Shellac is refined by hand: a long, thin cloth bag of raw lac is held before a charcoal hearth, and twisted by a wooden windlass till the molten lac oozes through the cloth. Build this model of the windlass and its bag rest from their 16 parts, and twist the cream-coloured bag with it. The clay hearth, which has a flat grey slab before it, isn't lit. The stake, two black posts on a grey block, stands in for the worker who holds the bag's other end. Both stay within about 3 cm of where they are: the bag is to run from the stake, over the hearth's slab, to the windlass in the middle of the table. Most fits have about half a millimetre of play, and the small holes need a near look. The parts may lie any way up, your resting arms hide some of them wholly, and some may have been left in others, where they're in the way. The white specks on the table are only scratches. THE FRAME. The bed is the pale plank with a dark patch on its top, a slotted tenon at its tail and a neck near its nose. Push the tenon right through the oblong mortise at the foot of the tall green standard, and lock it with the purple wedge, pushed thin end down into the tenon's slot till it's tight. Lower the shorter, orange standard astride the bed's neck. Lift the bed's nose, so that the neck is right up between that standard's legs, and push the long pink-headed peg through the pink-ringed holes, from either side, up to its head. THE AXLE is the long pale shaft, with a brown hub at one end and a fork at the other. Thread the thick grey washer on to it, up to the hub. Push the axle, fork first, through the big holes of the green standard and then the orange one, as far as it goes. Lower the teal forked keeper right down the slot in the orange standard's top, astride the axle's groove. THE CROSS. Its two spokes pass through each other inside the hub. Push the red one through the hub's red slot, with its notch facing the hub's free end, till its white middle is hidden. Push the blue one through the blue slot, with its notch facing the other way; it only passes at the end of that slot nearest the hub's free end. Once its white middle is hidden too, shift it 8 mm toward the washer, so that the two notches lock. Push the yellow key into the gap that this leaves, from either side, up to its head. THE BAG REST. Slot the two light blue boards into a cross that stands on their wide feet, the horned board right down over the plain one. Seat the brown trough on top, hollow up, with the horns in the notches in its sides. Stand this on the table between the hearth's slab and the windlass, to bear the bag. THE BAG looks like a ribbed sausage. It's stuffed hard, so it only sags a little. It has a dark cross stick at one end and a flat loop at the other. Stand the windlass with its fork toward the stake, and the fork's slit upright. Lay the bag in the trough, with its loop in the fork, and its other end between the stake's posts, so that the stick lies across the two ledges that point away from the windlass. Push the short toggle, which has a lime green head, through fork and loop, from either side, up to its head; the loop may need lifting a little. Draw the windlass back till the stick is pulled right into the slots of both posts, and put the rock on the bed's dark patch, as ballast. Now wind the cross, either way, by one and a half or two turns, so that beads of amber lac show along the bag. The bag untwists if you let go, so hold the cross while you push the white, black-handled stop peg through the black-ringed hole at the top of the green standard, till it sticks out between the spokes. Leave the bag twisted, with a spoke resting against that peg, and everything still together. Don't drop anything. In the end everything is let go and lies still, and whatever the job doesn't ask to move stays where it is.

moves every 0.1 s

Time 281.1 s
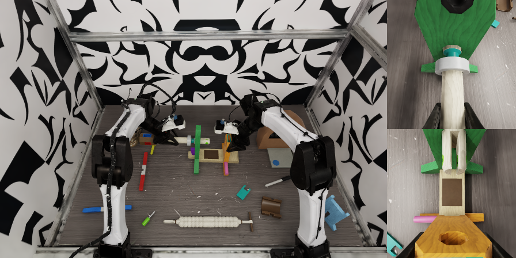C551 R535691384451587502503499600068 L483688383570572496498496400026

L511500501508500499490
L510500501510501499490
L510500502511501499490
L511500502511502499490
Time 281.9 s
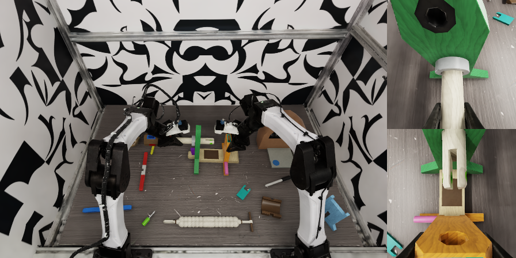C551 R535691384451587502503499600068 L487689383570571510499515401026

L508500502514502499490
L507500502511502498490
L506500502507502499490
L506500501504503499490
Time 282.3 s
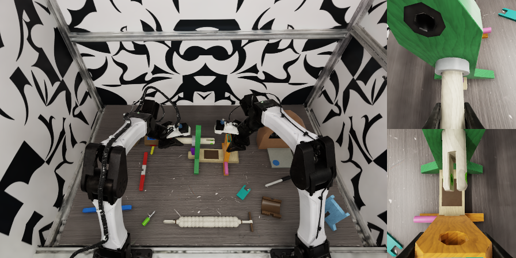C551 R535691384451587502503499600068 L488689383570570516499523403026

L505500501503503499490
L505500501502502499490
L504500501502502499490
L504500501502502499490
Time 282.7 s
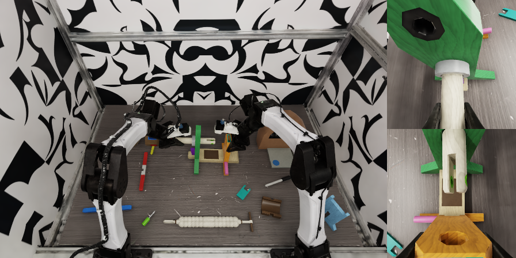C551 R535691384451587502503499600068 L488689384570570517499524403026

L503500501
L502500500
hold
hold
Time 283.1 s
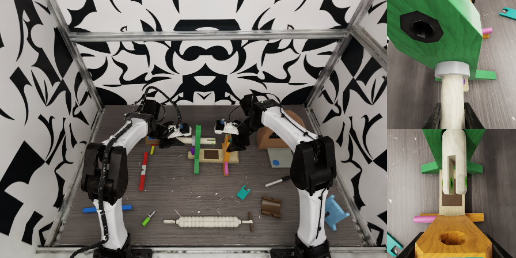C551 R535691384451587502503499600068 L489689384570569517498525403026

hold
hold
L501500500500501499518
L501500500500501499518
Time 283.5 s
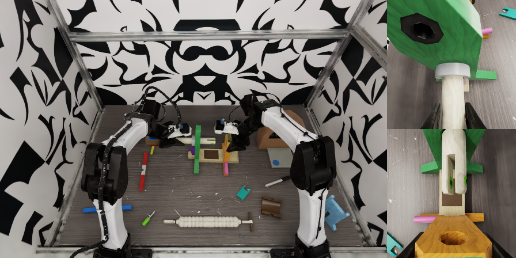C551 R535691384451587502503499600068 L489688384571569517498527404036

L501500499499500499514
L499502498
L499503498
L499503498
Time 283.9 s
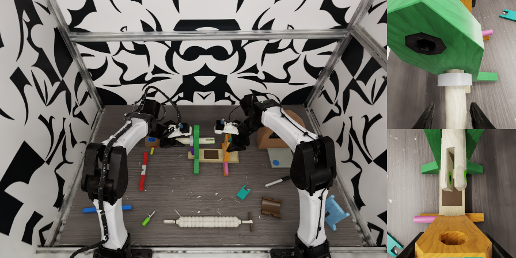C551 R535691384451587502503499600068 L489688384571568517497527404043

L493499498498499501514
L487495497498498501514
L474490496498498499520
L463485496500499497513
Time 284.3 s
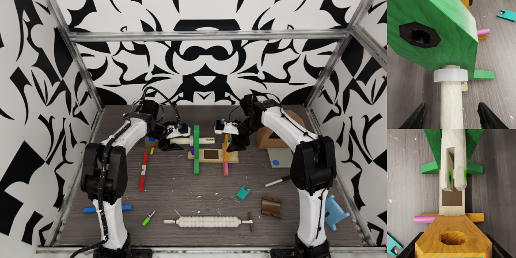C551 R535691384451587502503499600068 L486688383571568516498525403066

L468484497501499497506
L466487497502502494500
L466490496502504491500
L470493496502505490500
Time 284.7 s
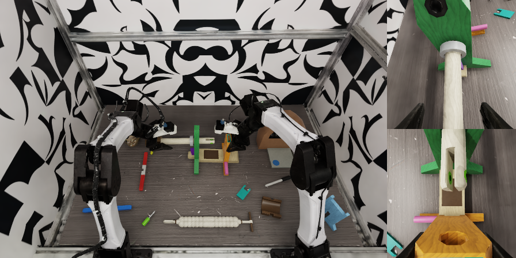C551 R535691384451587502503499600068 L475685383575564518500527404069

L463497499502504489500
L465503498500505488500
L469506496499505488500
L472507495498505488500
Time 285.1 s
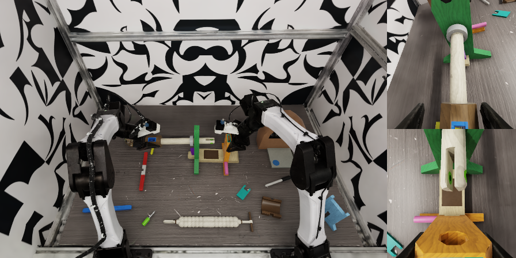C551 R535691384451587502503499600068 L462685385581555518501530405069

L479505494498505489500
L483505495498505489500
L486505494498504491500
L495505494497502493500
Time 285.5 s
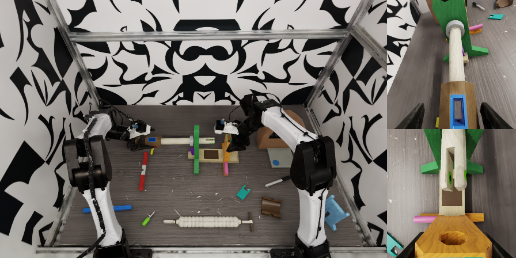C551 R535691384451587502503499600068 L457686385586548516500532405069

L502505495496501495500
L507505496496501496500
L508508497496500497500
L509510497495500498500
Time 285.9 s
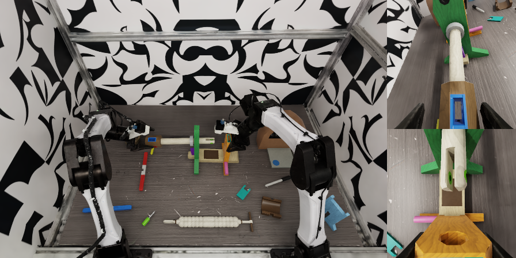C551 R535691384451587502503499600068 L457686385587546516500533406069

L510511497495500498500
L507508498496499498500
L503506498496499498500
L501504498496499499500
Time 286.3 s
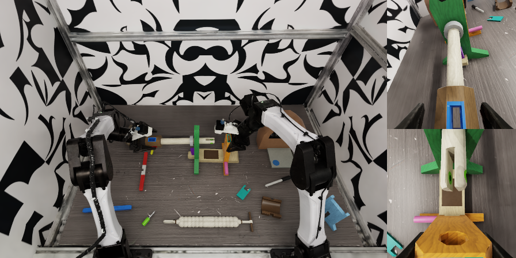C551 R535691384451587502503499600068 L459688385587546515499533405069

L501502498496499499500
L501502497496499499500
L501502497496499499500
L501502497496500499500
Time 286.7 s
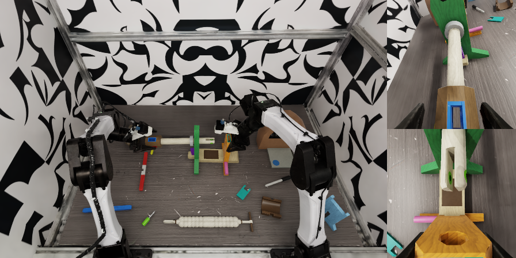C551 R535691384451587502503499600068 L459688385587546515500532405069

L501502497497500499500
L501502497
L501502498
L500502498
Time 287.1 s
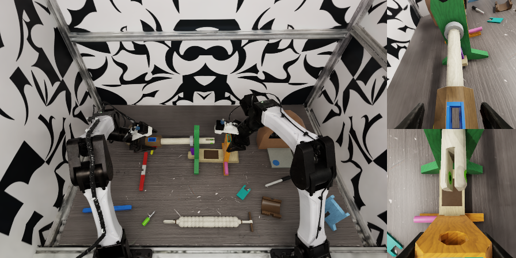C551 R535691384451587502503499600068 L459688384588546515500531405069

L500502499
L500502499
L500503500
L500502501500500500464
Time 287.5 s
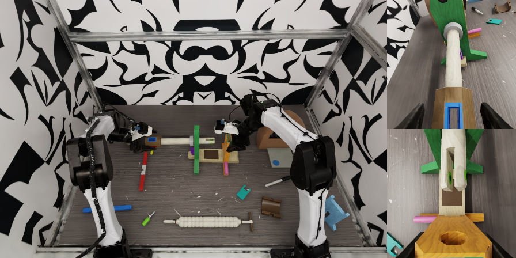C551 R535691384451587502503499600068 L460688384588546514500529404061

L500502501500500500464
L500501501500500500482
L500501501500500500486
L500501501500500500486
L500501501500500500486
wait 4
